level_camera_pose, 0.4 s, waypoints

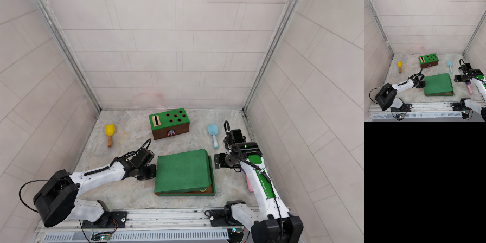R 220 722 330, -6 97 22, -100 -6 -1, 92. L -146 848 325, 39 90 18, -91 40 -2, 0. Camera 893, 1 77 64, 100 -1 0
R555681333494597522400494499092 L464712331539590518409540498000

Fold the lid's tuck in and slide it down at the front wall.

R540683331483597515401483499093 L464712331540590517409541498000
